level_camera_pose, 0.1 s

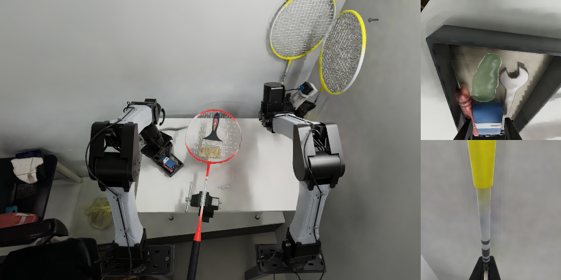R 381 688 579, 94 13 31, 31 0 -95, 6. L -149 833 437, 21 97 -14, 58 -1 81, 34. Camera 859, 2 85 53, 100 -3 0
R595672395594513531531500405006 L463708359521597486558499581034

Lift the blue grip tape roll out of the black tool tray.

R595672395594513531531500405000 L462709359521597486558500581028
